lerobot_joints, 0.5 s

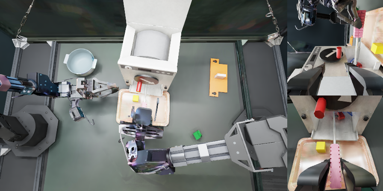R joints 11 37 -11 -50 87 123, 70 10 72, 74 -8 -67, -11 -99 0, 18. L joints 47 11 65 45 -80 83, 148 115 141, 4 -100 0, 1 0 -100, 39. Camera -5 0 703, 22 2 -98, 1 -100 -1
{"right_j1.pos": 10.7, "right_j2.pos": 37.3, "right_j3.pos": -10.6, "right_j4.pos": -49.8, "right_j5.pos": 86.7, "right_j6.pos": 122.5, "right_grip.pos": 32, "left_j1.pos": 46.7, "left_j2.pos": 11.2, "left_j3.pos": 65.3, "left_j4.pos": 44.8, "left_j5.pos": -80.4, "left_j6.pos": 82.9, "left_grip.pos": 71}

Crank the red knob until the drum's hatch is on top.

{"right_j1.pos": 10.0, "right_j2.pos": 40.0, "right_j3.pos": -15.7, "right_j4.pos": -48.9, "right_j5.pos": 89.5, "right_j6.pos": 121.4, "right_grip.pos": 0, "left_j1.pos": 46.7, "left_j2.pos": 11.2, "left_j3.pos": 65.3, "left_j4.pos": 44.8, "left_j5.pos": -80.4, "left_j6.pos": 82.9, "left_grip.pos": 72}
